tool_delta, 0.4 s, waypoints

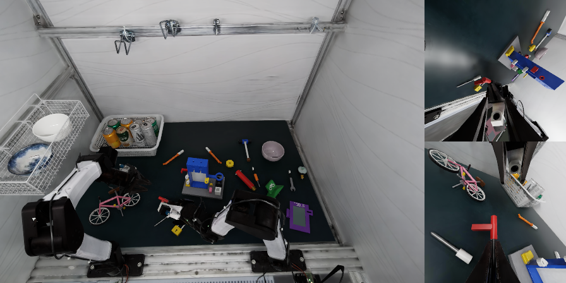R -180 812 346, -75 31 58, 39 -51 77, 6. L -275 738 389, 71 70 8, 56 -63 54, 26. Camera 879, 0 76 65, 100 1 0

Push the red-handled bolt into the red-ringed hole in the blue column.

R521511494497507501495 L487479516497480466500
